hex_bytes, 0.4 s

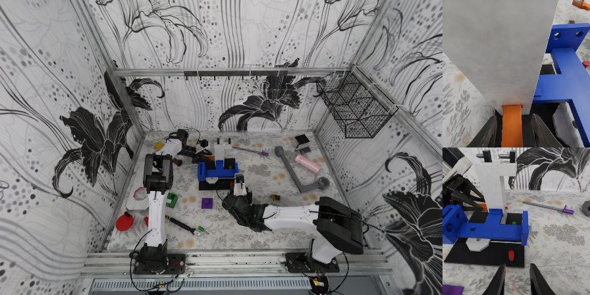R 66 755 409, -8 35 93, 100 0 8, 29. L -69 816 616, 88 47 3, 0 7 -100, 38. Camera 895, 0 77 64, 100 1 0

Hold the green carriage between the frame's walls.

800800800800800800B117EE81D5CF85C7CC794981
